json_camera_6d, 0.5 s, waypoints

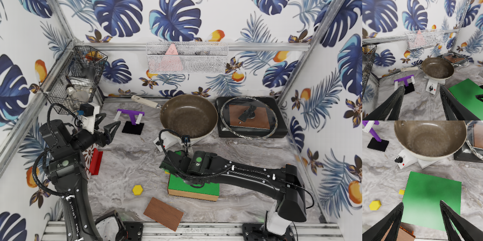R 22 168 771, -5 0 100, 99 -9 5, 69. L -253 -2 679, 50 -56 67, 86 40 -31, 64. Camera 902, 1 -62 -78
{"right": {"position": [0.022, 0.168, 0.771], "rotation": [-0.089, -0.996, -0.007, 0.995, -0.089, 0.045], "gripper": 0.069}, "left": {"position": [-0.253, -0.002, 0.679], "rotation": [0.097, -0.728, -0.679, 0.863, 0.401, -0.307], "gripper": 0.064}}

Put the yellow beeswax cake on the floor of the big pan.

{"right": {"position": [-0.085, 0.245, 0.761], "rotation": [-0.244, -0.970, -0.017, 0.948, -0.243, 0.206], "gripper": 0.070}, "left": {"position": [-0.253, -0.002, 0.679], "rotation": [0.096, -0.730, -0.677, 0.863, 0.400, -0.309], "gripper": 0.065}}
